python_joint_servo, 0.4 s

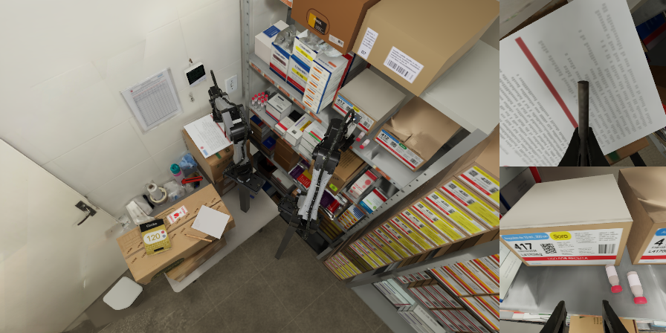R joints 12 51 84 -59 19 15, 242 -166 437, 90 -13 -41, -19 -98 -10, 36. L joints 55 94 60 -45 6 16, 198 420 91, 20 10 -97, 62 -79 5, 7. Camera -493 -194 1407, 37 24 -90, 55 -84 0
right.servo_j([0.215, 0.892, 1.465, -1.024, 0.327, 0.267])
right.gripper.move(0.036)
left.servo_j([0.965, 1.637, 1.047, -0.783, 0.110, 0.286])
left.gripper.move(0.007)

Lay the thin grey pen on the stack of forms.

right.servo_j([-0.159, 1.002, 1.593, -1.267, 0.039, 0.025])
left.servo_j([0.990, 1.770, 1.023, -0.620, 0.051, 0.296])
left.gripper.move(0.000)
